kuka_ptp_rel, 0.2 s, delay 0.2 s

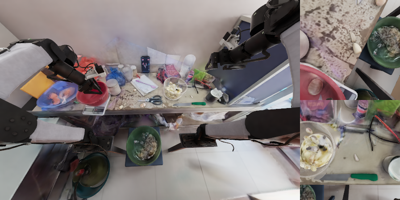R joints -14 76 100 -83 -6 -11, 279 -354 313, 51 0 -86, -1 -100 -1, 92. L joints 7 80 76 -82 27 67, 245 266 192, 10 -44 -89, -88 -45 12, 40. Camera -85 -1 555, 58 -4 -82, -4 -100 2

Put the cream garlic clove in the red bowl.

L: PTP_REL {A1 -6.07, A2 -4.31, A3 -5.73, A4 4.69, A5 -3.70, A6 -10.16}
L: GRIP(39.9)
